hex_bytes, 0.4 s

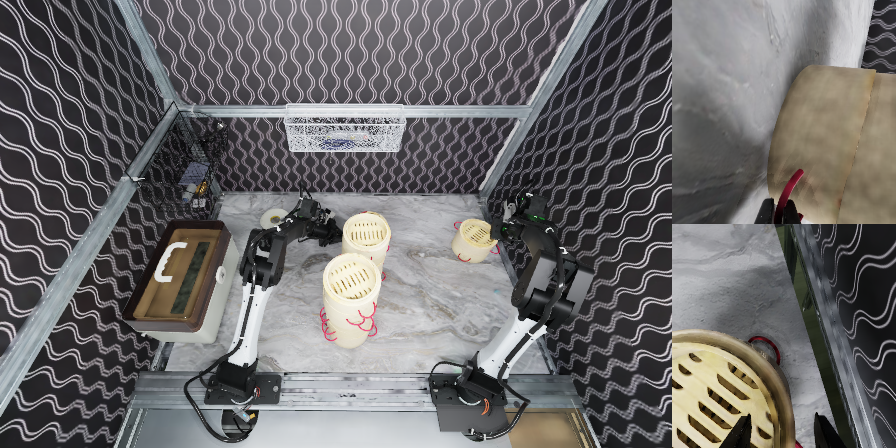R 567 780 575, 15 82 55, 96 0 -27, 38. L 37 870 617, 88 47 7, 47 -88 7, 7. Camera 895, 0 79 62, 100 0 0

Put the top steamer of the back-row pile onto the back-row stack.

7CB7FF87380080080094F800800800800800800F16
